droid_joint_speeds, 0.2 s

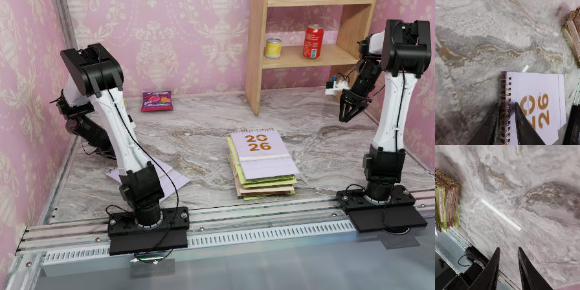R joints -16 107 81 -78 -19 -49, 293 -338 106, -10 37 -92, 48 -80 -37, 30. L joints 33 119 70 -64 35 79, 280 380 20, 5 -63 -77, -65 -61 45, 26. Camera -635 224 657, 83 -12 -55, -14 -99 0

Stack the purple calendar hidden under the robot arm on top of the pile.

[0.00, 0.00, 0.00, 0.00, 0.00, 0.00, 0.69, -0.02, -0.03, -0.07, 0.07, -0.01, -0.04, 0.71]
